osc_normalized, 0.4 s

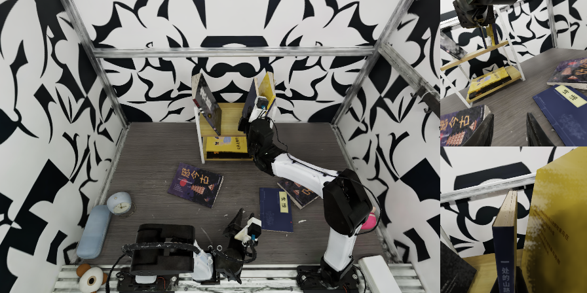R 512 -59 318, 100 -2 2, -2 -98 -17, 7. L 167 -26 157, 94 -33 2, -30 -89 -35, 34. Camera -120 67 891, 62 -1 -78, -1 -100 0

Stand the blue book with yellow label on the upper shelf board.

[0.003, -0.043, -0.030, 0.004, -0.004, 0.001, 1.00, 0.000, 0.000, 0.000, 0.000, 0.000, 0.000, 0.26]
